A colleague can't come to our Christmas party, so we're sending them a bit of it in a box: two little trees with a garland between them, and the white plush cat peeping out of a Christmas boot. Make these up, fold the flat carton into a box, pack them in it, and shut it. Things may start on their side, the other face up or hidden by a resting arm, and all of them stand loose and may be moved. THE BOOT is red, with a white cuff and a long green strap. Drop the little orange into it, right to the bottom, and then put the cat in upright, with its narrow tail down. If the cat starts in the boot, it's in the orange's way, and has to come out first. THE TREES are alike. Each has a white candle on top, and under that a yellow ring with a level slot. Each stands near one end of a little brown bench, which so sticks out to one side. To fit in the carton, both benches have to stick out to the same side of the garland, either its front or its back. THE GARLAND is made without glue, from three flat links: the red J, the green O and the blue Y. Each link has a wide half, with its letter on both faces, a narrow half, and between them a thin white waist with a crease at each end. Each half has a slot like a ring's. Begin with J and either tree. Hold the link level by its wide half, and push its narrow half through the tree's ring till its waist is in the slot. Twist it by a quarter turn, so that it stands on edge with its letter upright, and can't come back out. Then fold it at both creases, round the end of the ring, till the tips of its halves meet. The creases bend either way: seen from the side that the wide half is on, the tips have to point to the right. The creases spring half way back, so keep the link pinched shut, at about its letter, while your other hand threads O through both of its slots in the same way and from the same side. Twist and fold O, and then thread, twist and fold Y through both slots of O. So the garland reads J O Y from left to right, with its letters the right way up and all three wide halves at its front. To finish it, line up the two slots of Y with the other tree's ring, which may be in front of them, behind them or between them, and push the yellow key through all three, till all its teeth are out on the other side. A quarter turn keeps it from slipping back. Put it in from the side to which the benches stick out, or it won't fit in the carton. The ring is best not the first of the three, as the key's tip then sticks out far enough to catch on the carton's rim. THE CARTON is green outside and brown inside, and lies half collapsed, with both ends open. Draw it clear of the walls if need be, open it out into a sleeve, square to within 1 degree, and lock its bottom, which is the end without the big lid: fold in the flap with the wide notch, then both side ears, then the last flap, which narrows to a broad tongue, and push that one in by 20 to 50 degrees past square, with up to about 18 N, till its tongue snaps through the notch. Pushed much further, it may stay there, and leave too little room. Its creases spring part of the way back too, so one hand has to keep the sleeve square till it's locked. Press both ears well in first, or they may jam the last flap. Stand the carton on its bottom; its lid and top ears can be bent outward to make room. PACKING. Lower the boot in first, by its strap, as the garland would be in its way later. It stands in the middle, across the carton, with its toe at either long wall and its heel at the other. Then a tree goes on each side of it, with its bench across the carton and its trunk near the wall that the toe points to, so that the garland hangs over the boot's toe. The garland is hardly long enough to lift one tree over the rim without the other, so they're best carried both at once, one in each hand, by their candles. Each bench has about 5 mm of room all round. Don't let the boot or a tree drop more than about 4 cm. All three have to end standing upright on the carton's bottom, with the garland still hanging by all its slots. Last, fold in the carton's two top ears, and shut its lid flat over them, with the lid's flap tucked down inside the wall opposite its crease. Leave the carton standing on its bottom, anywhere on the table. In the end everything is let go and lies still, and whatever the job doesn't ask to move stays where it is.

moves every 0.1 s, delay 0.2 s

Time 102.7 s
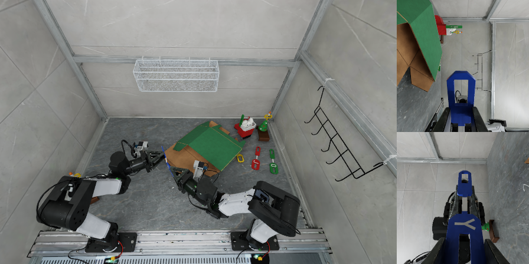C550 R479674334422499562499600501043 L468675355590500543500400500025

R501503501
R501503501
R501503501
R501503501
R501503501
R501503501
R501502501
R501502501
R501502501
R501502501
R501502501
R502502502
R502502502
R501502502
R502502502 L500500499500500500509
R501502502
R502502502 L500500499500500500520
R502502502 L500500500501500500520
R502502501 L499501502500499501512
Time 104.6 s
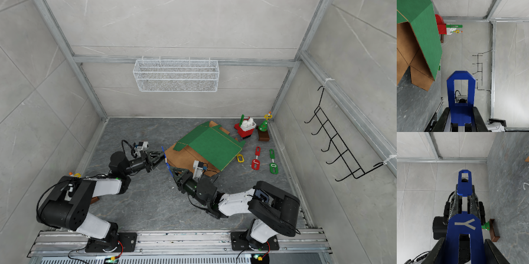C550 R478675334422499563498600499043 L468675355591500541500400500032

R501499501503500498490 L498503505499497501500
R501499501503500498490 L498503505499496501500
R501499501503500498490 L498503506499496501500
R501499501503500498490 L489503502499496501500
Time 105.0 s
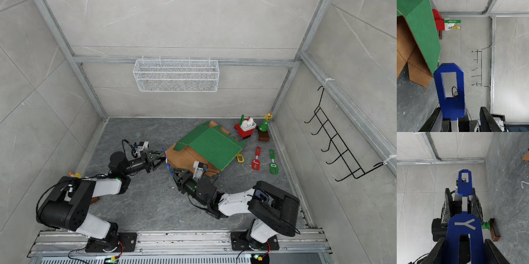C550 R478675334422500563498600497043 L468675354592499539499400499044

R502500501503500498490 L480504498500496502500
R502500501503500498490 L478503497502496504500
R502500500503500498490 L480503499505495507500
R501504497509497493490 L484504502509494512500
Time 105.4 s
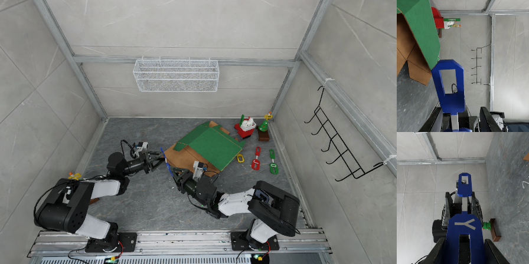C550 R479675335422501563498600497043 L466673351592498538500400496044

R500506494516493490490 L484510504509493516500
R500507492518491489490 L485513507509492517500
R500505490518490490490 L487513510509491517500
R498497488518490493490 L488514512508491517500
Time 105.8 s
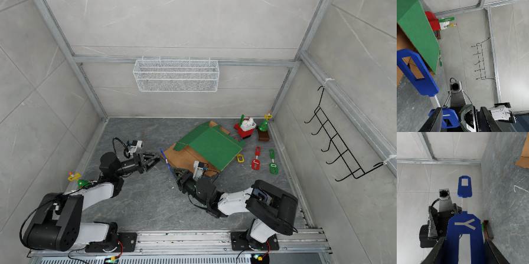C550 R479681336422506562508600501043 L463669348593501538509402480044

R498493488519490495490 L487514512508491517500
R498494489519490495490 L487513513508490516500
R499496489518490495490 L487512513507490515500
R499495489518490495490 L487512514507490515500
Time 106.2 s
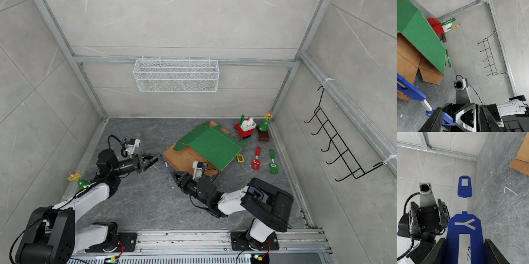C550 R479685334418508557518598513043 L462668346592508539522409465044

R499494488518489495490 L487511514507490515500
R499497487521488492490 L486509514510489517500
R499501486524486490490 L485508513512489520500
R498505485526485488490 L485507512514489522500
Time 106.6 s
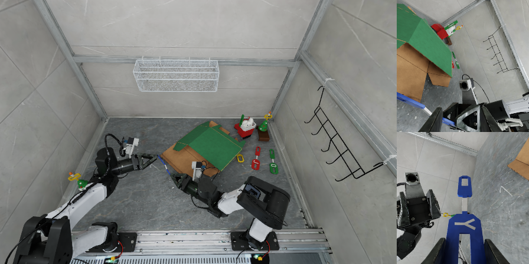C550 R479687334415509552524595522043 L461667346590512541531415457044

R498506484527484487490 L485507512515489523500
R498505483528483487490 L485510511515489523500
R498504483529482488490 L485511510515489524500
R498507483528482487490 L486513511509490519500
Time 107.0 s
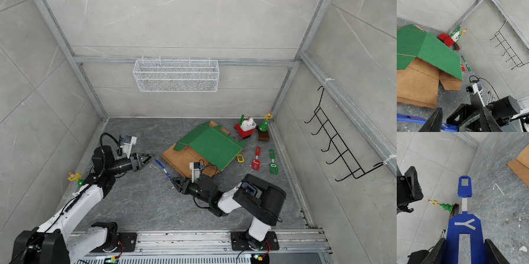C550 R479693332411514544534585541043 L459664347586517548545432443044

R498509483528483486490 L489513511504491514500
R498509482528482486490 L490515511499492509500
R499511483527483485490 L491514510497493507500
R499514484526483485490 L492513509497493506500
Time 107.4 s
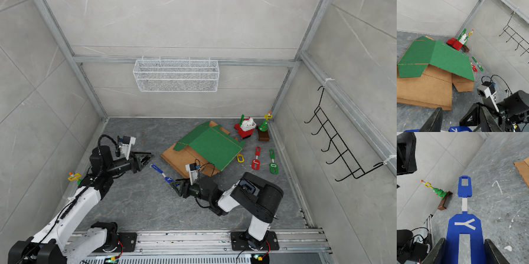C550 R478698329408520534538567564043 L457664347582520553554444437044

R499514485526483485490 L492512509496493506500
R498514486526483485490 L492512510496493505500
R497513487526483485490 L492512509496493505500
R496512488527482486490 L492511510497493505500
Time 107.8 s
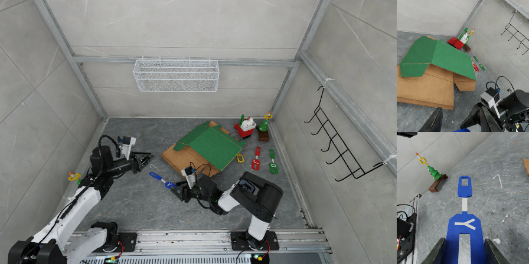C550 R479704326408528528539550578043 L457664347582521553555444437044

R496511488527482486490 L492511509497493505500
R496512487526482486490 L492511509497493505500
R496512487525482486490 L492511510497493505500
R496512489523484488490 L492511509497493505500
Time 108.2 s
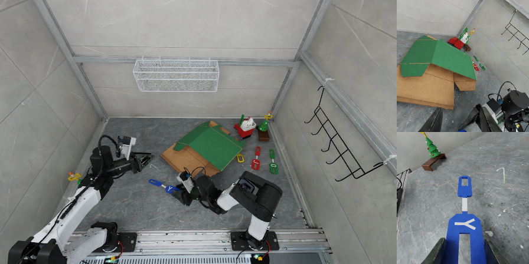C550 R479710325411539523535527590043 L457664347582521553555444437044

R495512489520485490490 L492511509497493505500
R495507491515488494490 L492511509496493505500
R495505493512491497490 L492511509496493505500
R494501496510493500490 L493511509496493505500
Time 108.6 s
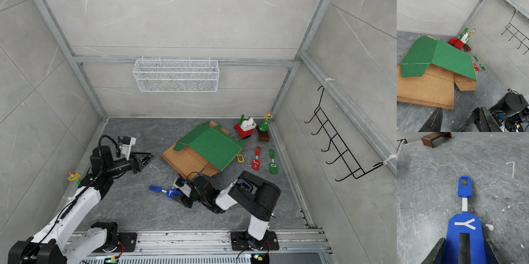C550 R480716322414548519527509596043 L457664347582521553555444437044

R494502496509494501490 L493510510497493505500
R493496497509494503490 L493510510497493505500
R494497496507495503490 L492510509497493505500
R495500496506495502490 L492510509497493505500
